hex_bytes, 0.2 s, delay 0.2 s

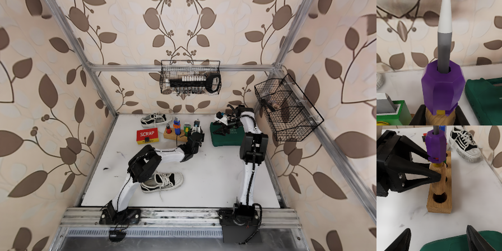R 160 754 594, -85 52 11, 13 2 99, 68. L 50 757 599, 17 17 97, 99 0 -17, 30. Camera 912, -1 77 63, 100 1 0

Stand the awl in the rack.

80080080080080080044E7B480680C800800800FF8
